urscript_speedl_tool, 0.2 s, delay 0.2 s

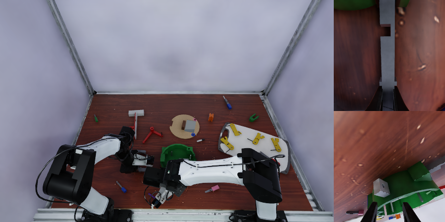R 19 792 297, 6 92 39, -75 -22 62, 33. L -159 840 369, 26 97 -2, -6 0 -100, 16. Camera 862, -1 75 66, 100 2 0

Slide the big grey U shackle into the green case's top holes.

speedl(in_tool([-0.006, -0.012, 0.003, 0.00, 0.12, -0.70]), a=5) # right
rq_move(167) # right
speedl(in_tool([0.000, 0.000, 0.000, 0.00, 0.00, 0.00]), a=5) # left
rq_move(255) # left
